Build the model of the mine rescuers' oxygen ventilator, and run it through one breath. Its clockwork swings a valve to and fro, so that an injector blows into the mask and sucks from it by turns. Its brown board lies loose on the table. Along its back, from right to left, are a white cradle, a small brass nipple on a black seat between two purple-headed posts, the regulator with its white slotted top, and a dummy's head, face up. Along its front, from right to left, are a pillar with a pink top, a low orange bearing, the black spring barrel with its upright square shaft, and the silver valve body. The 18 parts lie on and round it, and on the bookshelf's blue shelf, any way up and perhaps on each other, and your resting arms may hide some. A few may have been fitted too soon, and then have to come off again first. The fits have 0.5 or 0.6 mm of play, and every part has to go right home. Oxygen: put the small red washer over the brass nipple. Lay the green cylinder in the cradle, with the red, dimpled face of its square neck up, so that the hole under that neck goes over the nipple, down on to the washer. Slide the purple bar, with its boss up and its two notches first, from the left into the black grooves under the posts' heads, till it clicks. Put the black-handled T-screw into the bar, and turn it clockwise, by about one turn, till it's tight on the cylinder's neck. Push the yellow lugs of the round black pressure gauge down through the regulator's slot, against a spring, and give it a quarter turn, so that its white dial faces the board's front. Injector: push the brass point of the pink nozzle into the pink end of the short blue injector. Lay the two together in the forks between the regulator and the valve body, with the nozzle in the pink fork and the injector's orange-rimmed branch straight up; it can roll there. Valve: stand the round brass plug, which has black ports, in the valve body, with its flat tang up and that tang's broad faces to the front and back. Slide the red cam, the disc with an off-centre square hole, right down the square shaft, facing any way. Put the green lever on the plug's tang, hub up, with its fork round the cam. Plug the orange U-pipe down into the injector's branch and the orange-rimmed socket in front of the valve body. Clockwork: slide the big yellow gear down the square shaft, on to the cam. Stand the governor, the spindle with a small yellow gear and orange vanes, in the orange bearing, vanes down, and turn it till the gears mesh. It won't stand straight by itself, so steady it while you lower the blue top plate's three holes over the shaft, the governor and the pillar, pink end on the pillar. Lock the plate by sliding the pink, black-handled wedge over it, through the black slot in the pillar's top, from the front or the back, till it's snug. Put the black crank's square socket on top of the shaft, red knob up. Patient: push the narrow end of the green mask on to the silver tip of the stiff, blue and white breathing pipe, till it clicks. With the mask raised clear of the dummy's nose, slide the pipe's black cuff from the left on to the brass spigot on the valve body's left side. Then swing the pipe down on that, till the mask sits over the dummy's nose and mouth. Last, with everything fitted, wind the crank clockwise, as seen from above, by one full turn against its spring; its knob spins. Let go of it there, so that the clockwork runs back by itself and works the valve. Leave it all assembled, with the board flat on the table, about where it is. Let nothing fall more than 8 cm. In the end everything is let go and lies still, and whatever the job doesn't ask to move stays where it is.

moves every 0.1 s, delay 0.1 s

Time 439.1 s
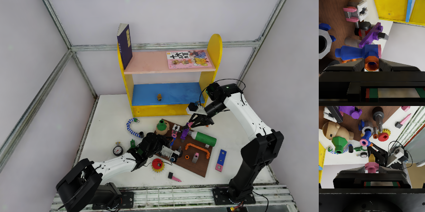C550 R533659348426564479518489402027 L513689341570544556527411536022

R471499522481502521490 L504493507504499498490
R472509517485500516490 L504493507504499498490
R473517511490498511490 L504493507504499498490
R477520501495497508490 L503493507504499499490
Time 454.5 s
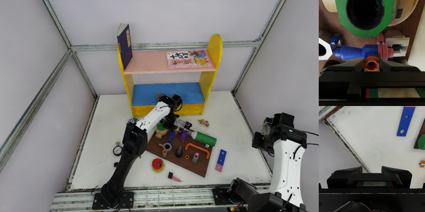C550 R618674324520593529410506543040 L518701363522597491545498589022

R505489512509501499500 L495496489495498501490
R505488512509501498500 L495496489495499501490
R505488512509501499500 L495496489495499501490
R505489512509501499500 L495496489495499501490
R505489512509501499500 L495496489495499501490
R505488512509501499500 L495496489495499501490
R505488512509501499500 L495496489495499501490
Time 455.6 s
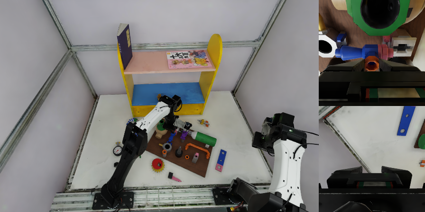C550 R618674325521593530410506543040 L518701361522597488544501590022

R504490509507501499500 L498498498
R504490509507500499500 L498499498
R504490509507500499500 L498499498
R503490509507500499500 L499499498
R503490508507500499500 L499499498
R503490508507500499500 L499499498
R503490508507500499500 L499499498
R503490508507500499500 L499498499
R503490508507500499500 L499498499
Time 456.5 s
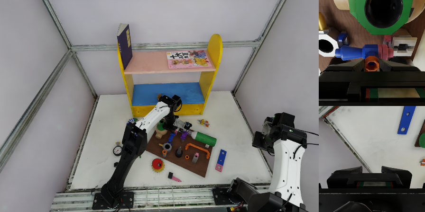C550 R619673325521593531410506543040 L518701361522597488543502590022

R502491508506500499500 L499498498
R501493507504500499500 L499499498
R501494505 L499499498
R501495504 L499499499
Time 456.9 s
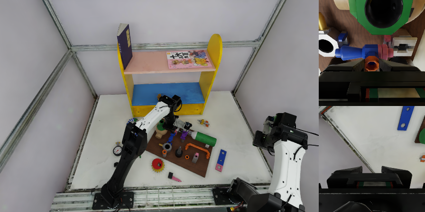C550 R619672326522591534410505544040 L518701361521597488543502590022

R501495503 L499498499
R500495503 L498501499499500499490
R500495503 L498504499
R500495503 L498504499
R500495503 L499502501
R500495503 L501499502
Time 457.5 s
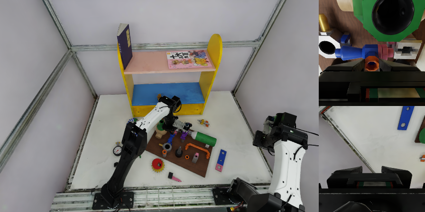C550 R619672326522591535410505544040 L517703360521597486543504590022

R500497502 L501498502
L500498502
L500498502
L500498502
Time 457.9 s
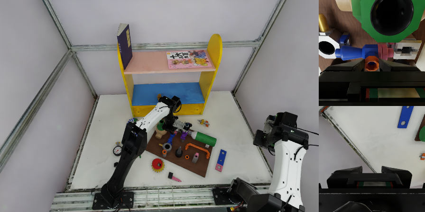C550 R620671327523591535411505544040 L517703360521597486543503590022

L500498501
L500498501
L500498501
L500498501
L500498501
L500499502
L500499502
hold
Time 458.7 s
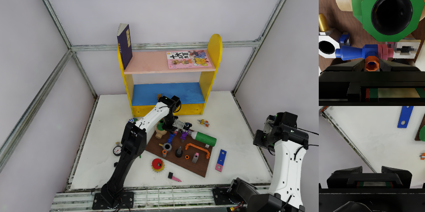C550 R620671327523591536411505544040 L517702360522597487543503590022

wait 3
L502502501500502500490
L503502501
L502504501
L502506501
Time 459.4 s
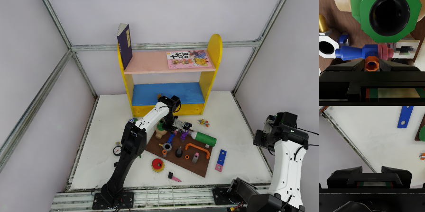C550 R620671327523591536411505544040 L517702361522597487543502590022

L502509501
L502510501
L501513500
L501515500
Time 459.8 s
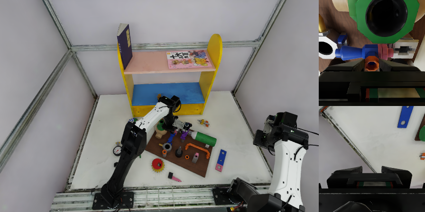C550 R620671327523591536411505544040 L517703361523597487543502590022

L501514500
L502512501
L502512501
L501512500
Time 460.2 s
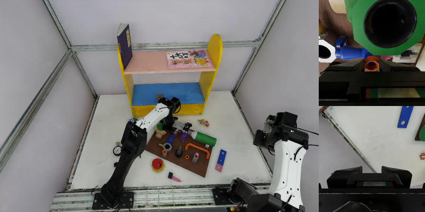C550 R620671327523591536411505544040 L517706361523597487543502590022

L501513500
L501513500
L501511500
L501508500
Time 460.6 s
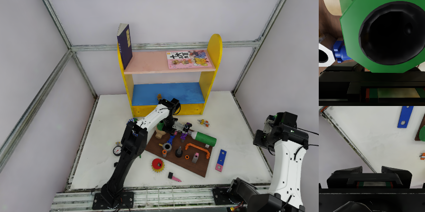C550 R620671327523591535411505544040 L517709361523597487543502590022

L501506500
L501505499
L501505500
L501505500
L501504500
L501504500
L501504500
L501504500
L501504500
L501504500
L501504500
L501504500
L501504500
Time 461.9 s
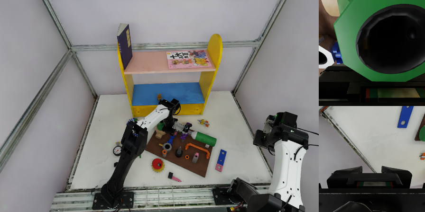C550 R620671327523591535411505544040 L517709361523596487544502590022

L501504500
L501504500
L501504500
L500504500
L500504500
L500504500
L500504499
L500504499
L500504499
L499504500
L499504500
L499504500499501501514
L500504499499501501511
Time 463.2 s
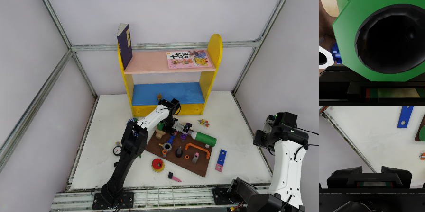C550 R620671327523591535411505544040 L517709361523596487544502590024

L500504500499501501508
L500504500
L500504500
L500504499
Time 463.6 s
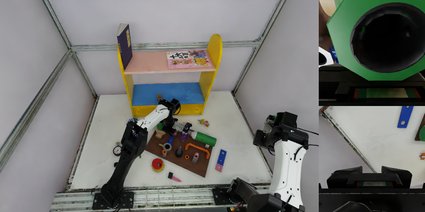C550 R620671327523591535411505544040 L517709361523596487545501589032

L499504499
L499504499
L497499500
L496493500
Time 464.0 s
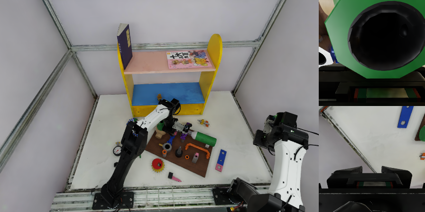C550 R620671327523591535411505544040 L518708361523596488545501589032

L492481501
L488472501
L482465501497496503540
L476464500495493504540
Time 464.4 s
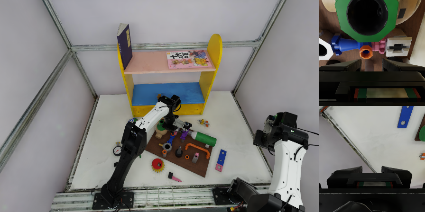C550 R620671327523591535411505544040 L518698364526596491545496589050

L462457500496483504535
L453448503497473504515
L436447496496460506508
L426436491499451506500
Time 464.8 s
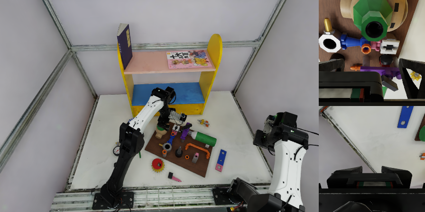C550 R620671327523591535411505544040 L507686367525597494528498596085

L420441483498446506500
L420452483498443506500
L424476487495441507500
L426493490492440507500
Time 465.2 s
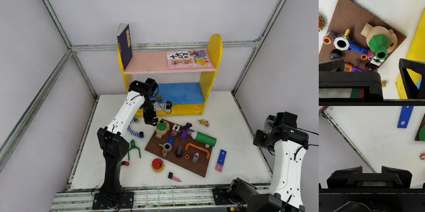C550 R620671327523591535411505544040 L483668362522597507476499597085

L428507490490440508500
L428511488490440509500
L428519485490442510500
L428525485490443511500
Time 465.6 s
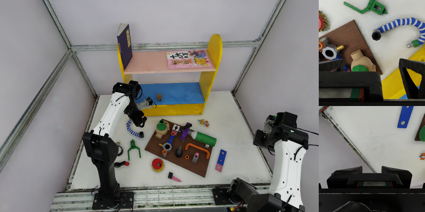C550 R620671327523591535411505544040 L461673358510599501427507568085

L431539483493447510500
L433548483498451509500
L442558481502461507500
L450561485506469506500
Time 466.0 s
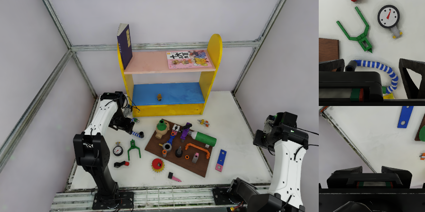C550 R620671327523591535411505544040 L441690348504600491403506525085

L465560489508479505500
L476558492509486504500
L486541498509492504500
L490526503510495504500
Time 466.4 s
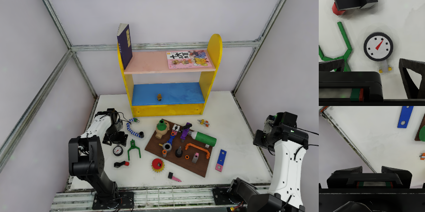C550 R620671327523591535411505544040 L434710339504599491401505510085

L492509509509496504500
L492501508507497504500
L492498505505497504500
L493498501503497504500
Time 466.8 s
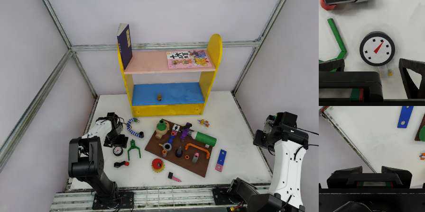C550 R620671327523591535411505544040 L433713341503600497401504510085

L493498499502497503500
L493498497501497503500
L493498496501497503500
L493498496500497503500
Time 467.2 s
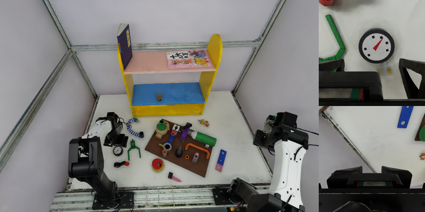C550 R620671327523591535411505544040 L433713342503600499401503510085

L493498496500497503500
L494498496500497503500
L494498496500497503500
L494498496500497503500
L494498496500497503500
L494498496500497503500
L494498496500497503500
L495498497500497502500
L497499498
L498500498
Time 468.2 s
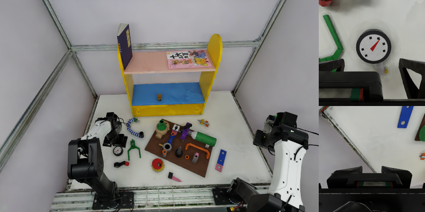C550 R620671327523591535411505544040 L432713342501600499400501507085

L499500498
L499500498
L499500498
L499500498
L499500498
L499500498
L499500498
L500500498
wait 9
L500503499
L500506497
L499508497501499500500
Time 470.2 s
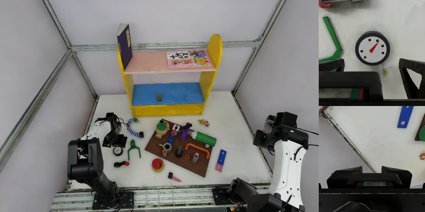C550 R620671327523591535411505544040 L432713340501600498400501506085

L499508500
L498507502503498501500
L498507504504497501500
L498505504503498501500
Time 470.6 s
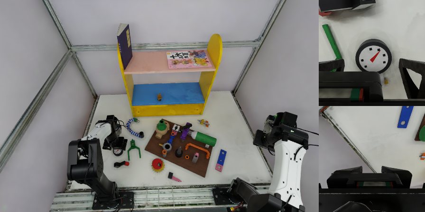C550 R620671327523591535411505544040 L432716338500600497400501505085

L498505505503498501500
L498506505503499501500
L498508503
L498509502
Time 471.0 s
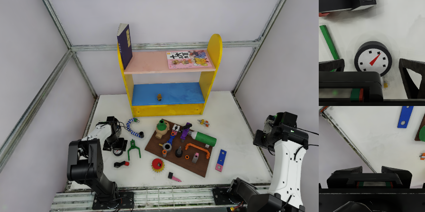C550 R620671327523591535411505544040 L432718337500600497400500504085

L498509503
L498507504
L498504505
L498502506
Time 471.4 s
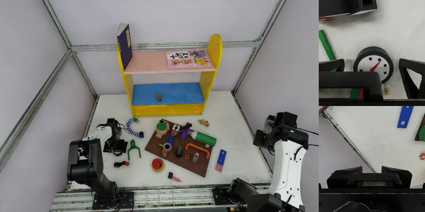C550 R620671327523591535411505544040 L432720336500600497400500504085

L498501506
L499501505
L499501505
L498501504
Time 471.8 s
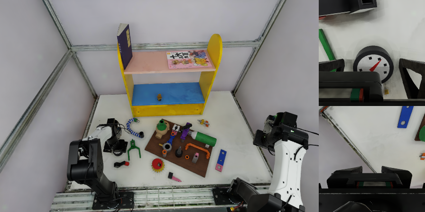C550 R620671327523591535411505544040 L432720336500600498400500504085

L498501504
L499501504
L499501504
L499501504
L498501504
L498501504
L499501504
L499501503
L499501503
L499501503
L499500503
L499501502
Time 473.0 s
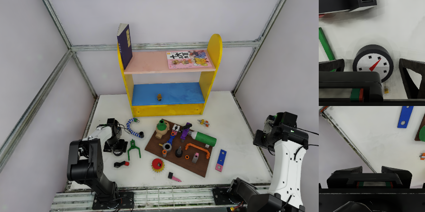C550 R620671327523591535411505544040 L431720337500600499400500504085

L499500502
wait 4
L499502501
L498503501500500499500
L499503501500500499461
L499503500500500499461
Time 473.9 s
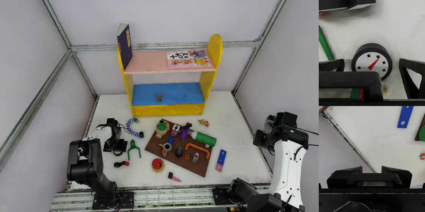C550 R620671327523591535411505544040 L431720337499600500400499503068

L501503500500501499478
L502503499499501499489
L502503498499501499489
L502503498499501499489
L502503499
L502503499
L502503499
L502503499
L502503499
L502503499
L502497498
L501491498
L501477498
L501464499
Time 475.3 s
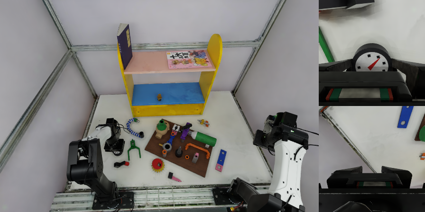C550 R620671327523591535411505544040 L431720337500600499400500502058

L501465501
L500474502
L501486497
L501492497
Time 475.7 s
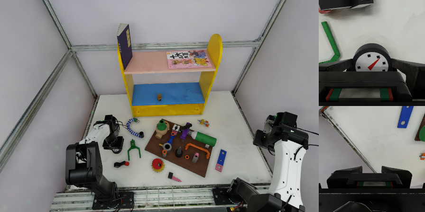C550 R620671327523591535411505544040 L431713337500600500400500502058

L501492500
L500492502
L500492502
L500492502
L500492502
L500492502
